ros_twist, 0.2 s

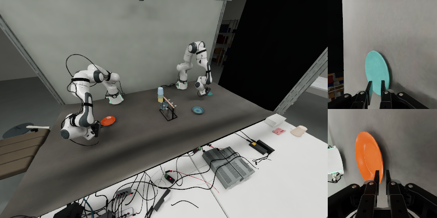R 458 -680 50, -68 39 -62, 53 -32 -78, 13. L 327 748 47, -21 77 -60, 15 -58 -80, 19. Camera 1357 -377 828, -73 30 -62, 39 92 0

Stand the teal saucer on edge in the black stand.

right_twist: {linear: {x: -0.001, y: 0.000, z: -0.002}, angular: {x: 0.00, y: 0.00, z: 0.00}}
right_gripper: {position: 0.013}
left_twist: {linear: {x: 0.002, y: 0.009, z: -0.021}, angular: {x: 0.00, y: 0.00, z: 0.00}}
left_gripper: {position: 0.020}
